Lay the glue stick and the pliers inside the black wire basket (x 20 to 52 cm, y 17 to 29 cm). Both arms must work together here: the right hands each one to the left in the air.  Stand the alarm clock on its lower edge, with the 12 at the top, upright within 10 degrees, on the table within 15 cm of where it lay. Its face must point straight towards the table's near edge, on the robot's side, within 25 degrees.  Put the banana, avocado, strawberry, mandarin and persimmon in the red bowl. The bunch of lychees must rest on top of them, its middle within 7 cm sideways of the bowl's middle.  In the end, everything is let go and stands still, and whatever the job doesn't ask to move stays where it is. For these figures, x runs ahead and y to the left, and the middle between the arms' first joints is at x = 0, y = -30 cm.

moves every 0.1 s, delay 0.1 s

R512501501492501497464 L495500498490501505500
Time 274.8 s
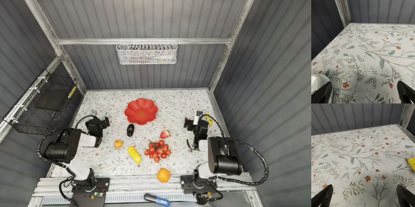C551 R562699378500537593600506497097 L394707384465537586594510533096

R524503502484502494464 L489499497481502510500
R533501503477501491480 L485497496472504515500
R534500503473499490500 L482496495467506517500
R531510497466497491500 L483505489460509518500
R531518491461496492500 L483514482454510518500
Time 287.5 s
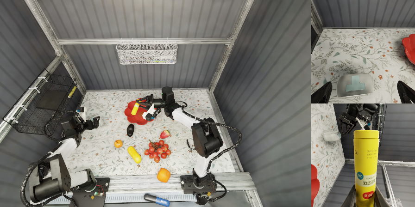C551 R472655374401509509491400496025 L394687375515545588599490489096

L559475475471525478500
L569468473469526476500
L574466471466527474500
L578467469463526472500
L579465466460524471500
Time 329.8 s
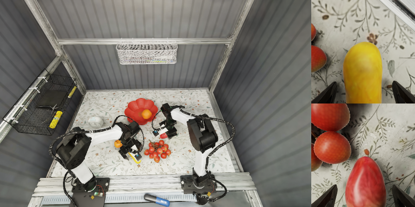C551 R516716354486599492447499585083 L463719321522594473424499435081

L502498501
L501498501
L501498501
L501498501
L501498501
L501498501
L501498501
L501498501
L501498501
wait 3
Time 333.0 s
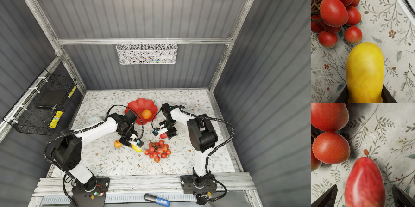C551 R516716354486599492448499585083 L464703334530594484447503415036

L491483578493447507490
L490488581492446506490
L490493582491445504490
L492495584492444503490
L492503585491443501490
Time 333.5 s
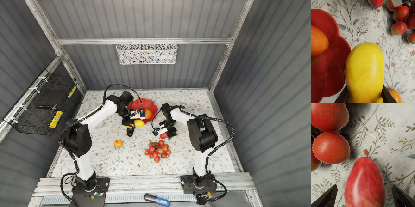C551 R516716354486599492448499585083 L463693366535594500508497400036

L493509586491442500490
L493520579492444498490
L493529572492446497490
L495540555493453497490
L497546548496458497490
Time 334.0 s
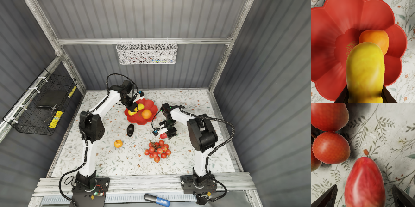C551 R516716354486599492448499585083 L464696394535593513566486426036

L499547536499469498490
L500548529501478499490
L499544523502487501490
L500539521503492502490
L499528518504495502490
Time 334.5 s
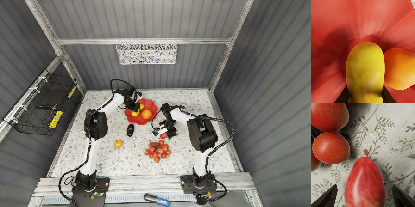C551 R516716354486599492448499585083 L465710401533593518584480450036

L497520515504496502490
L496515513503497503490
L496513512503497503490
L496512511503498503490
L496512512503498503490
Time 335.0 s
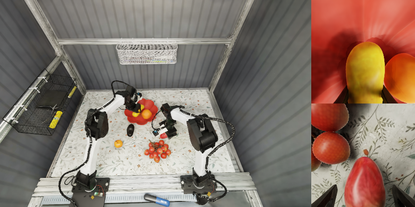C551 R516716354486599492448499585083 L466713403533592520585480451037

L496512509502498503490
L497510506
L499503504
L500497503
L501496502
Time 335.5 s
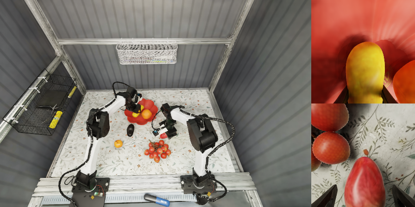C551 R516716354486599492448499585083 L465717405530593521586483452037

L501496502
L501496501
L501496501
L501498500
hold
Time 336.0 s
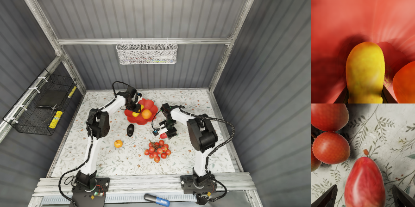C551 R516716354486599492448499585083 L465716406530593523586484452037

hold
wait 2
R500500500500500500460 L500499499500500500518
R500500500500500500460 L500499499500500500518
R500500500500500500460 L500499499500500500516
R500500500500500500460
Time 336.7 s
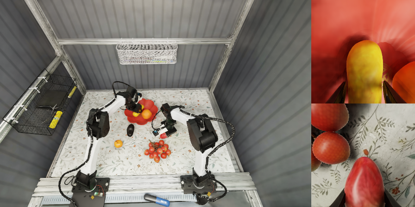C551 R516716354486599492448499585044 L465716406530593523586484452053

R500500500500500500460
R500500500500500500460
R500500500500500500460
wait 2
L494483495
L488467491
R501490500 L483455480495497501500
R502481500 L478446473492493502500
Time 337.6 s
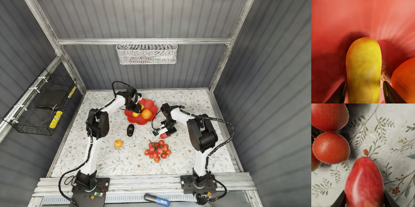C551 R516716354486599492448500585043 L464714404529593521587483453053

R498469508503502501490 L472451457488489505500
R495461515505504501490 L469460443484485507500
R487456528508506502490 L463474424480482510500
R481455538510508502490 L460485412477480512500
R473460549511510503490 L460494407477480514500
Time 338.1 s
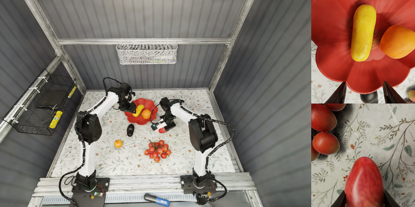C551 R512704362484599499450493586043 L455698387522597511593482468053

R469470556510511503490 L461497408478480515500
R467479562509513504490 L465501414481482515500
R466482565511513505490 L467504419484483514500
R467486565512514506490 L470508430487486513500
R468490565513514507490 L473511439489488512500
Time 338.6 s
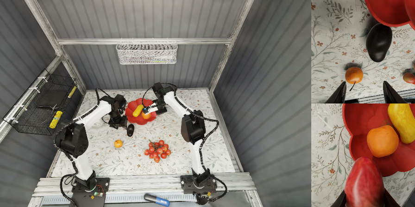C551 R498692387478596518461475589043 L442698354508599490599492493053

R473500558511513507490 L481507462493492509500
R478509552509512507490 L488504479496495506500
R487519538505510504490 L493500491498498504500
R492523531503508503490 L494499493498499503500
R498525521501506501490 L494499493498500503500
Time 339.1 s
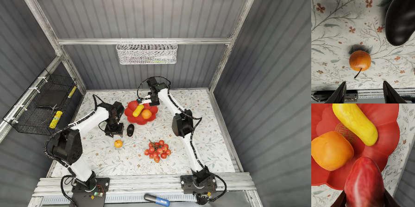C551 R488695407476592531474463589043 L438701343502599484600498502053

R502525517499505500490 L495499493498500503500
R505522514499504500490 L495499493498500503500
R505519513500503500490 L496499493
R505512508 L497499494
R504506508 L499499496
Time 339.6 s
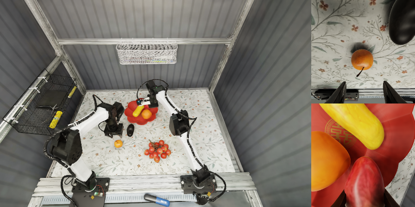C551 R487705410478593528476467591043 L437701342500599483600500502053

R504505508
R504505508
R504505508
R504505508
R504505507
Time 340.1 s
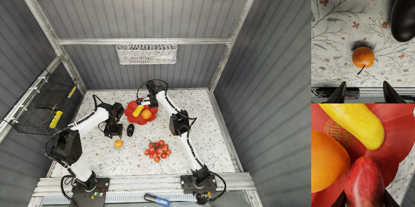C551 R487705410478593529476466591043 L436700341499598482600501502053

R504503505
R502502503
hold
hold
hold
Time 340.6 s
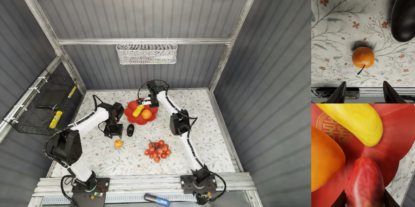C551 R489706412478593530478465591043 L436700341499598482600501502053

hold
R499499499500500500517 L499515500500500500535
R499499499500500500517 L498530499500500499535
R499499499500500500515 L499542497501500499519
L501544500
